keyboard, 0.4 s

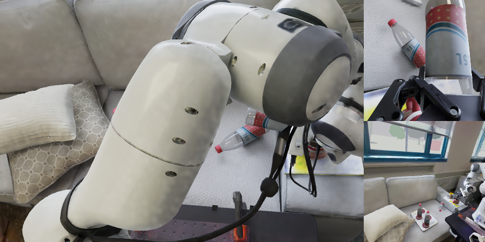R 107 844 483, -50 62 60, 34 -50 80, 66. Camera 1069, -22 82 53, 97 26 0

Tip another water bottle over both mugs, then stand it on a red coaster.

> d11 r6 w44 k2 l7 x40
